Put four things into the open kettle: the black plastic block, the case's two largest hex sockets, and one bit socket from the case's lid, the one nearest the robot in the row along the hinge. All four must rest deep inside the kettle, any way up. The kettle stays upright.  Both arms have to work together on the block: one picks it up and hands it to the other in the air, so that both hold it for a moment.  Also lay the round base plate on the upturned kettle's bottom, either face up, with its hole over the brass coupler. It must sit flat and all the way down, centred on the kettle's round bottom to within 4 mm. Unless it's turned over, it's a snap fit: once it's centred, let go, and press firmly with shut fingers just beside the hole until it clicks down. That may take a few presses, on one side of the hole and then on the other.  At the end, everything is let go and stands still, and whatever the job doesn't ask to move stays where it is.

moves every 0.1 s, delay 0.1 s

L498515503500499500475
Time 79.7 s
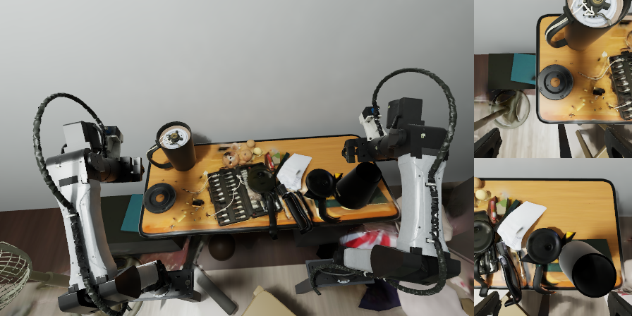C557 R585652356496589546600500509093 L413650342496588547600503504093

L495529506501498500475
L493538509502498500487
L490534514506497501500
L488530519509496502500
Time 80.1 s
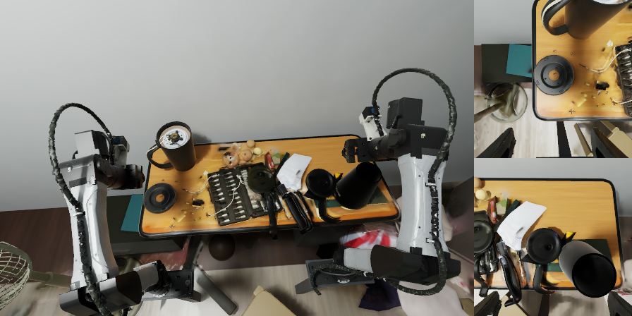C557 R585652356496589546600500509093 L413662341497591541600501505069

L488528520510496502500
L487529521510496502500
L486529522510495502500
L487529522510495502500
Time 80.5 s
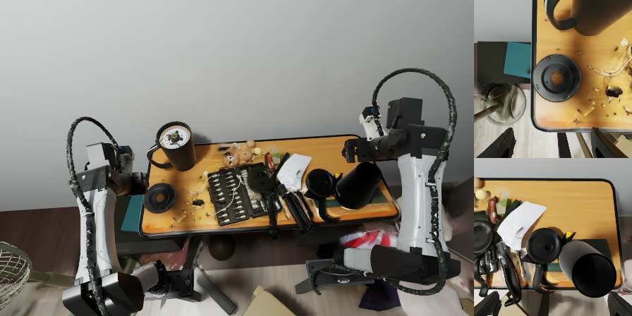C557 R585652356496589546600500509093 L411676343496591542600501507069

L487529522510496503500
L486529522510495503500
L485529521510495503500
L485530522509495502500
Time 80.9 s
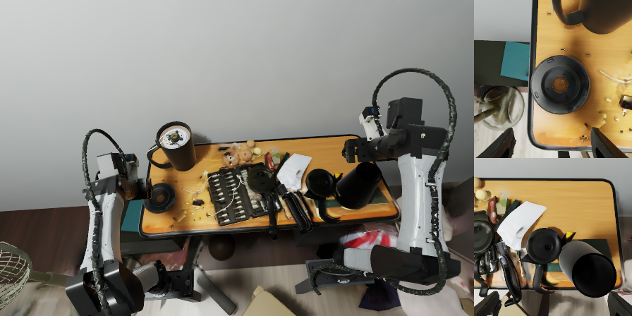C557 R585652356496589546600500509093 L410690345495590543600501509069

L485532522509495502500
L486531522508495502500
L488519519508496502500
L488513519508496502500
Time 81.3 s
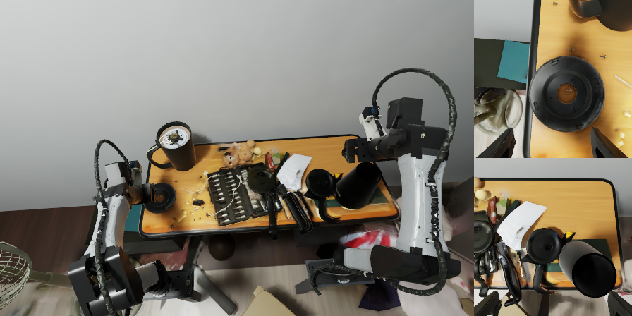C557 R585652356496589546600500509093 L408703348494589544599501512069

L488510518508497502500
L489514514506497501500
L490514512505497501500
L492510511505497501500
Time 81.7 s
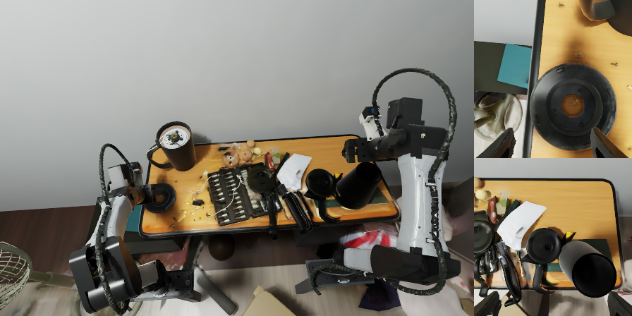C557 R585652356496589546600500509093 L406708350493588547599501514069

L492506511505497501500
L493505510505497501500
L493506509504497501500
L493508507504497501500
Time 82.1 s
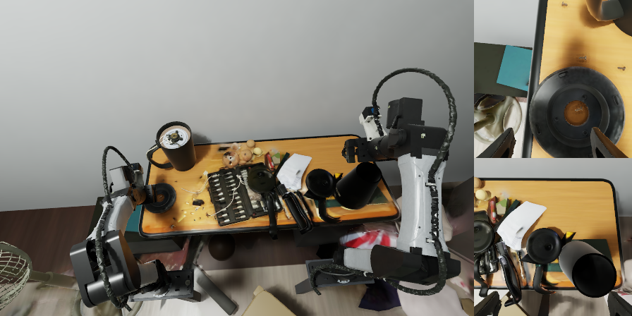C557 R585652356496589546600500509093 L405711352492587548599501514069

L493507507503497501500
L494504506503498501500
L494500506503498501500
L495499505503498501500
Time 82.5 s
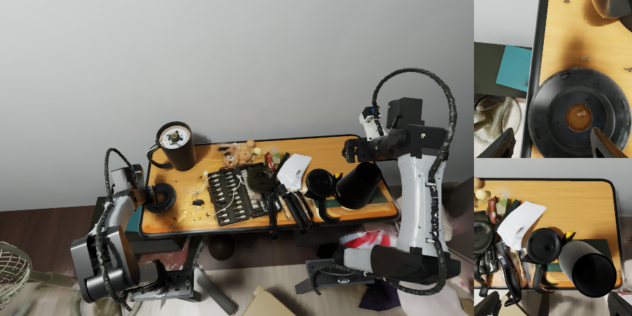C557 R585652356496589546600500509093 L405714353492587549599501515069

L495499504503498500500
L495500503502498500500
L496500503
L498500502
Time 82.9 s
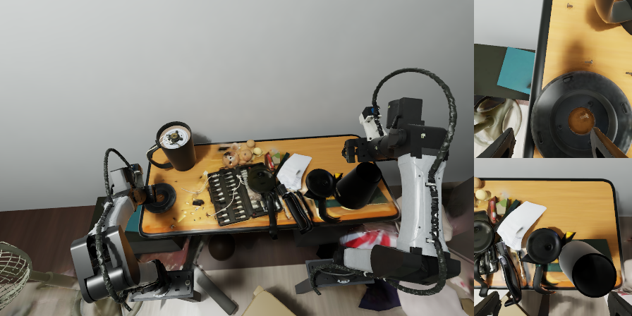C557 R585652356496589546600500509093 L404713353491586550599501516069

hold
hold
hold
hold
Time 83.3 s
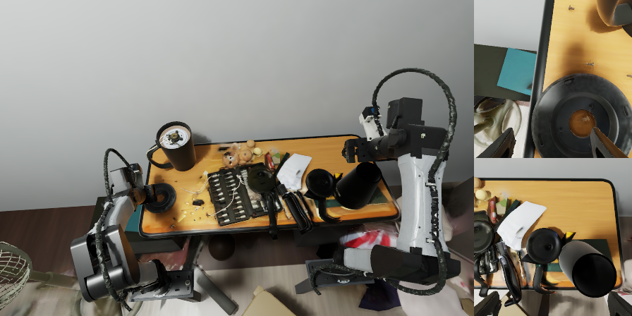C557 R585652356496589546600500509093 L404713354490586550599501517069

L500509498
L500517497
L500520496
L499518499
L498511504
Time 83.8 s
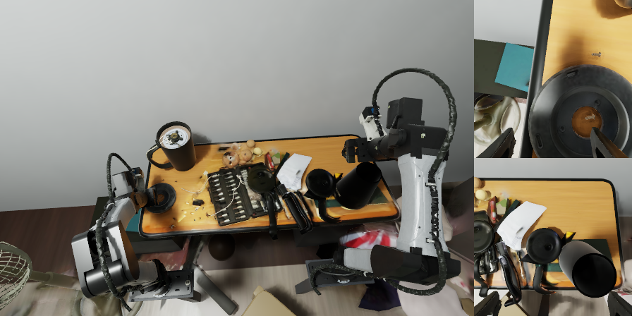C557 R585652356496589546600500509093 L404720351491587548598501518069

L498508506503501501500
L499508505
L499508504
L500508504
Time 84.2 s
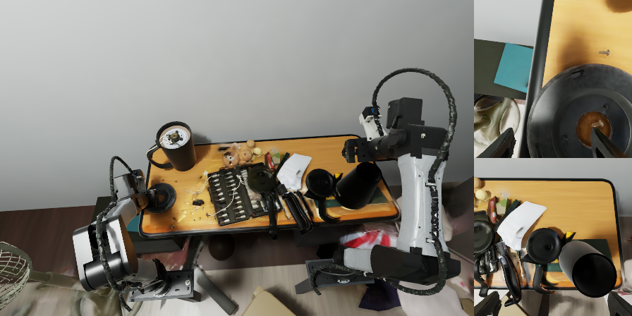C557 R585652356496589546600500509093 L403722352490586550598501518069

L500508504
L500506503
L500503502
hold
